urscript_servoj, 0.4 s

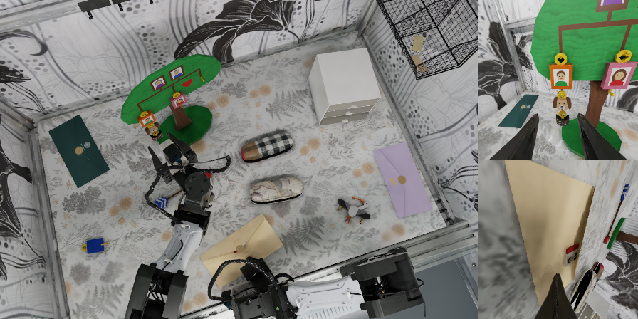R joints 86 106 58 -28 39 -25, 129 34 30, 64 14 -76, 72 23 65, 0. L joints -33 108 55 49 -52 -1, 472 165 206, 94 34 -1, 34 -94 -5, 55. Camera 116 69 1112, 27 -9 -96, -31 -95 0
servoj([1.4992, 1.8434, 1.0088, -0.4940, 0.6756, -0.4419]) # right
rq_move(255) # right
servoj([-0.5703, 1.8838, 0.9677, 0.8473, -0.9070, -0.0203]) # left
rq_move(103) # left

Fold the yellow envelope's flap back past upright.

servoj([1.4782, 1.8811, 1.0061, -0.4116, 0.7077, -0.4624]) # right
rq_move(101) # left
